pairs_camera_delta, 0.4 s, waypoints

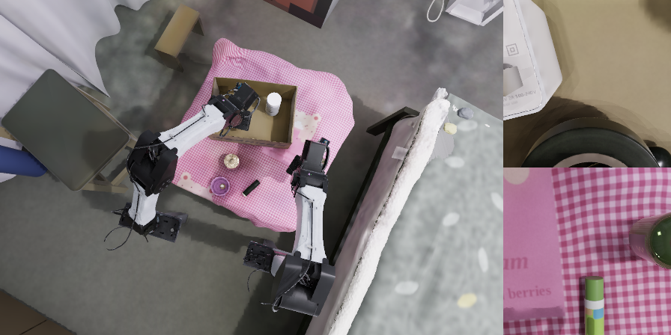R 181 1 864, 18 -14 97, 84 54 -7, 33. L -53 -177 936, 6 -11 99, 97 22 -3, 63. Camera 930, 0 -16 -99

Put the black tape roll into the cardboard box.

R: position x=+4 y=-7 z=+7 rotation rx=-0.3 ry=+0.1 rz=-0.1 grip=-1 | L: rotation rx=-0.2 ry=+0.0 rz=-0.8 grip=+14
